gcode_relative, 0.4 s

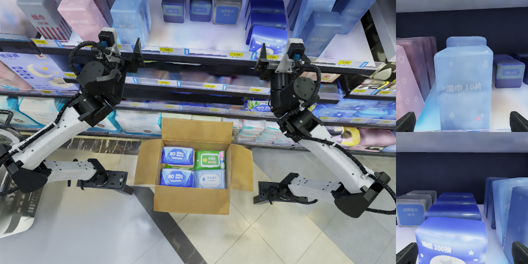R 338 -237 495, 98 0 18, 0 -100 1, 93. L 347 236 477, 99 -1 12, 0 -100 -4, 93. Camera -149 -21 966, 39 1 -92, 7 -100 2

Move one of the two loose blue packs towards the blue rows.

T1 G91 G1 X0.0 Y0.0 Z0.0 A0.0 B0.0 C0.0 S93.8
T2 G91 G1 X-0.1 Y0.4 Z-1.0 A0.2 B0.1 C-0.1 S94.0
